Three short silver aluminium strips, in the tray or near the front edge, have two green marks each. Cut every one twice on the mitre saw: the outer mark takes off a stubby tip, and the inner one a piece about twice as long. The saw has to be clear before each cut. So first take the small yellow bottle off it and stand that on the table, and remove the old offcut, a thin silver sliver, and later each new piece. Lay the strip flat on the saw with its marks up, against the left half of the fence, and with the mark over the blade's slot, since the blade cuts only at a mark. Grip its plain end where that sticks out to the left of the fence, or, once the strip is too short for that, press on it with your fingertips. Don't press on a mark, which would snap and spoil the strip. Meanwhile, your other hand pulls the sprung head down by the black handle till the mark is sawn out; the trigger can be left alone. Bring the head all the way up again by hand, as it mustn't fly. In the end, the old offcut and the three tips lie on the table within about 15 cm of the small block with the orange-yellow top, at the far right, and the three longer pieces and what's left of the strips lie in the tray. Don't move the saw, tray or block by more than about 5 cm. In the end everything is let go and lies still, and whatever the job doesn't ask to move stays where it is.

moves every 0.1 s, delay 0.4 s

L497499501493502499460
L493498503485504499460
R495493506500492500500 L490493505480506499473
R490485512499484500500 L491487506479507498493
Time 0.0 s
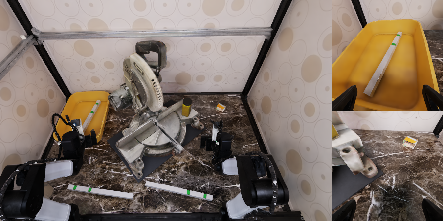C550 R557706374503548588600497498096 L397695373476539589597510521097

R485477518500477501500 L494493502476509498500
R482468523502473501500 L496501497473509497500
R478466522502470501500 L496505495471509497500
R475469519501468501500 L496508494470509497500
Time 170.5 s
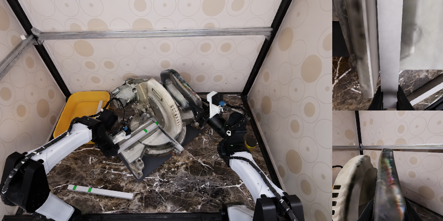C550 R525638368437487576577502564037 L442696343511599508566499425020

R506527492490495501500
R506528492490495501500
R506528491490495501500
R505525493490496501500
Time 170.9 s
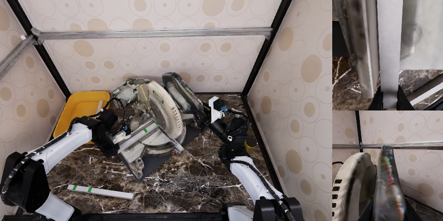C550 R527642366437487577577502564037 L442696343511599508566499425020

R504523494490496501500
R503521495490496501500
R503521495490496501500
R503520495490496501500
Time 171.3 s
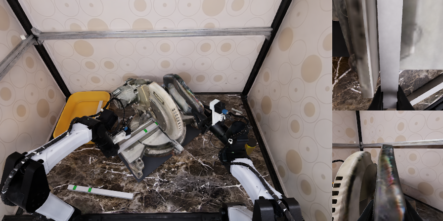C550 R528644365437486576577502564037 L442696343511599508566499425020

R503520495490496501500
R503520495490496501500
R503520495490496501500
R504523493491496501490
R505526491493496502490
R505524491494496502490
R504520492494496502490
R503515494495496502490
R503514494496496502490
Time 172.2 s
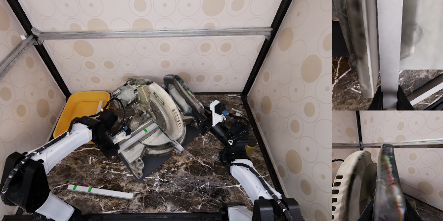C550 R528645364437486576577502564037 L442696343511599508566499425020

R503514493498496502490
R503513492499496503490
R503513492499496503490
R503513492498496502490
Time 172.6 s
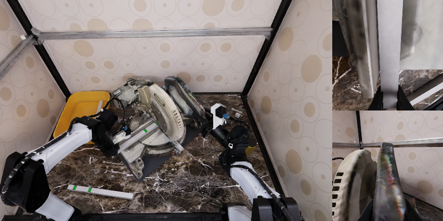C550 R529647363437485577577502563037 L442696343511599508566499425020

R503513493498496502490
R503514492498496502490
R503516492498495503490
R503516492498495503490
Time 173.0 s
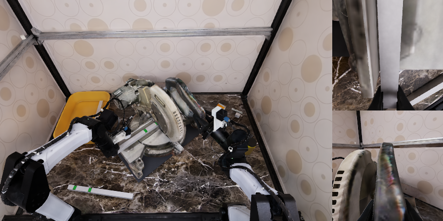C550 R530649362438483576577502563037 L442696343511599508566499425020

R503516491498495503490
R503516492497495502490
R503517492497495502490
R502517491497495502490
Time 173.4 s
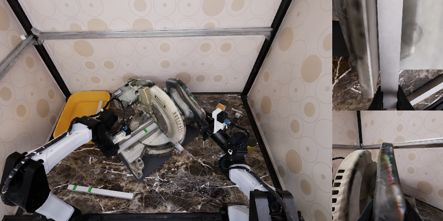C550 R530650362438480576577502563037 L442696343511599508566499425020

R502518491497495502490
R502518491497495502490
R502518491497495502490
R502518491497495502490
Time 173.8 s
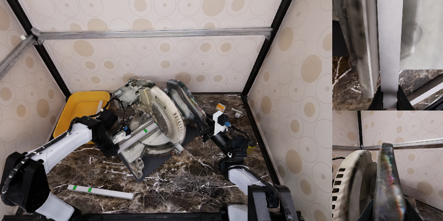C550 R531652361439478576577502563037 L442696343511599508566499425020

R502516492496495502490 L497500496
R501514492496495501490 L498499498
R501513493495495501490 L498499498
R501513493495495501490 L498499498
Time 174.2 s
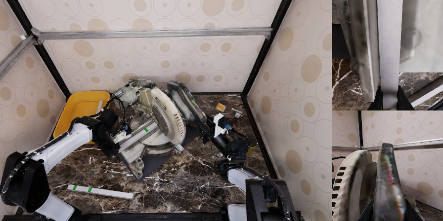C550 R532654360439475575577502563037 L442696344511599509566499425020

R500513493495495501490 L498499498
R500513493495495501490 L498500498
R500512493495495501490 L499500498
R501512493495495501490 L499499498
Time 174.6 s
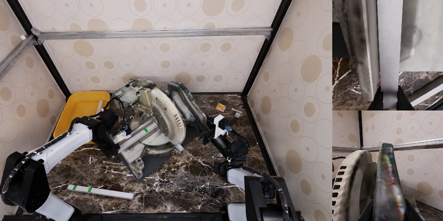C550 R532654360439474575577502563037 L442696344511599509566499425020

R499508495495495500504 L499499498
R498503496494495499500 L499499498
R497499498494495498500 L499499498
R497496499494495498500 L499499498
R494482504492495496500 L499499498
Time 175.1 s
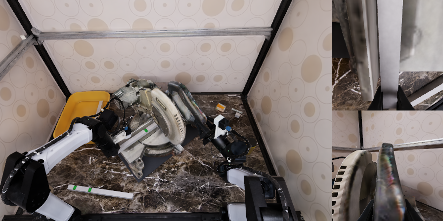C550 R532654360439474575577502563037 L442696343511599509566499425020

R491468509490495493500 L499499498
R485455516491495494500
R482448520494496496500
R480445524497496498500
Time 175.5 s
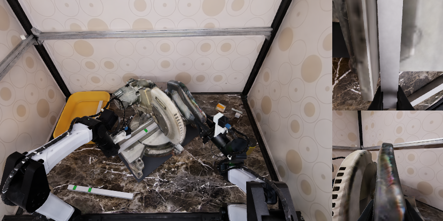C550 R531652361439477576577502563037 L442696343511599508566499425020

R479443526500497499500
R476441529501497500500
R475441531502497500500
R475443532503497500500
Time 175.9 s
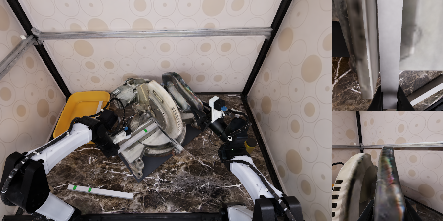C550 R526639367437486576577502564037 L442696343511599508566499425020

R475443533504498500500
R475444533504498500500
R475444534505499500500
R476446534506499500500
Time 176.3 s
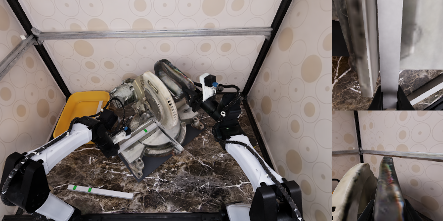C550 R517623379436488576576503565037 L442696343511599508566499425020

R478446533507499501500
R483445526509499501500
R489443520510500502500
R496440510512500502500
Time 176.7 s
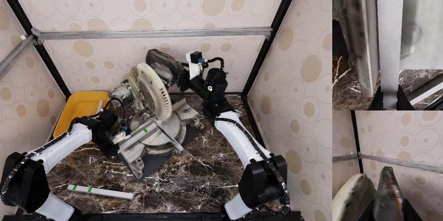C550 R505612393435489575575504565037 L442696343510599508566499425020

R501435503515500503500
R500449499513499502500
R500459496511498502500
R500467493510497501500
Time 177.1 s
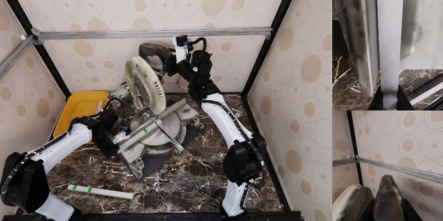C550 R495606406435490575575504566037 L442696343510599508566499425020

R500470492509497501500
R498475493508496500500
R495478494507496500500
R493481496507495500500
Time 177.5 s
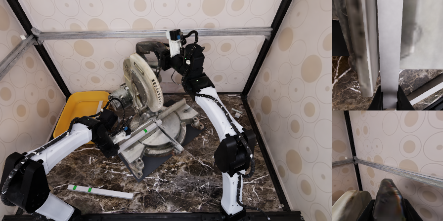C550 R490604412435490576576505565037 L442696343510599508566499425020

R493483498507495501500
R493485499507496501500
R491487500507495501500
R490489501506495501500
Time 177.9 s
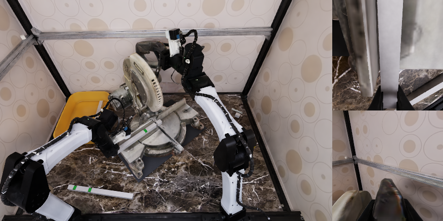C550 R490604412435491576576505565037 L442696343510599508566499425020

R488491502506495501500
R488491503506495501500
R488491503506495501500
R488491502506495501500
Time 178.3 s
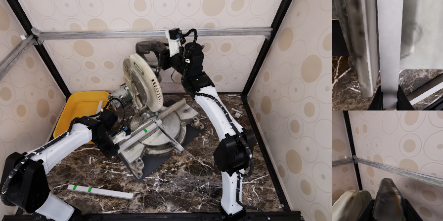C550 R490604412435492576576505565037 L442696343510599508566499425020

R489491502507495501500
R489491502507495502500
R489491502507495502500
R489491502507495502500
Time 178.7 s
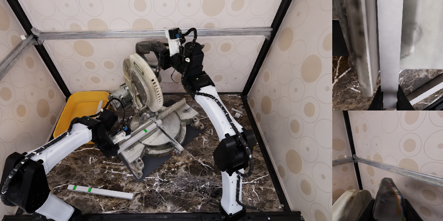C550 R490604412435493576576505565037 L442696343510599508566499425020

R489491502507495502500
R489491502507495502500
R488491502507495502521
R489491502507495502521
R489492501506495501513
R492491498505495501500
R495489494504495500500
